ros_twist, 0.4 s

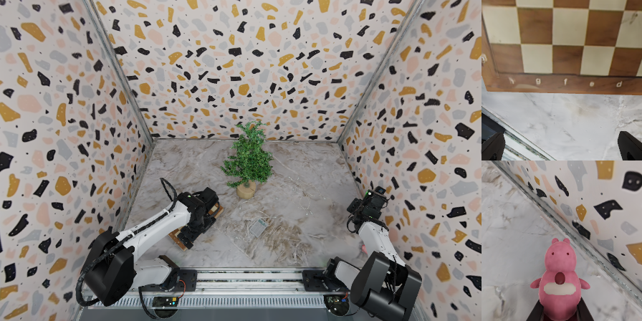R 259 -485 105, 56 -52 -65, -68 -73 1, 27. L 148 203 73, -1 2 -100, 79 -62 -2, 92. Camera -130 67 873, 64 -3 -77, 0 -100 4

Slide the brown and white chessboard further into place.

right_twist: {linear: {x: 0.000, y: 0.000, z: 0.000}, angular: {x: 0.01, y: 0.02, z: 0.01}}
right_gripper: {position: 0.000}
left_twist: {linear: {x: -0.019, y: -0.009, z: -0.019}, angular: {x: -0.01, y: 0.01, z: 0.02}}
left_gripper: {position: 0.092}
